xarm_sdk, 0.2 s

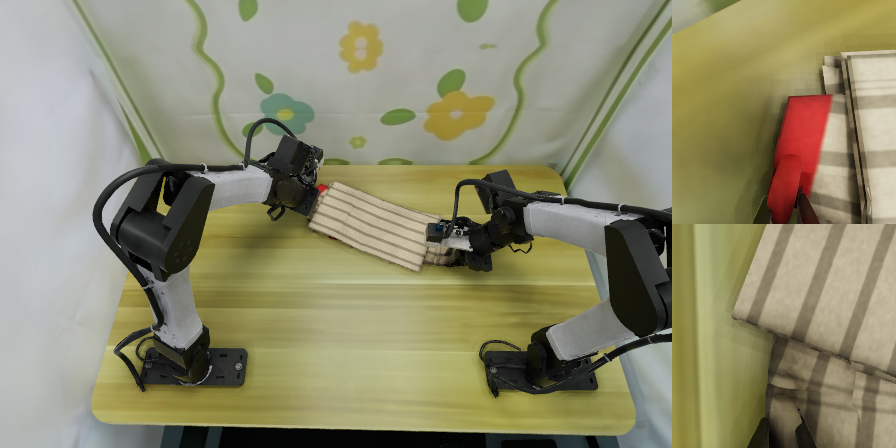R 226 -187 19, 3 46 -89, 100 -7 0, 12. L 381 131 20, 42 -23 -88, -47 -88 0, 12. Camera -165 33 837, 51 3 -86, 2 -100 -2
right.set_servo_cartesian([226.0, -187.0, 19.4, -180.0, -27.7, 86.2])
right.set_gripper_position(111)
left.set_servo_cartesian([381.4, 131.2, 19.5, 179.7, -28.6, -27.8])
left.set_gripper_position(110)

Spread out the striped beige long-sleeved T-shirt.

right.set_servo_cartesian([227.0, -186.5, 24.0, -180.1, -27.6, 86.4])
right.set_gripper_position(0)
left.set_servo_cartesian([376.2, 135.2, 30.1, 179.5, -29.1, -26.6])
left.set_gripper_position(0)
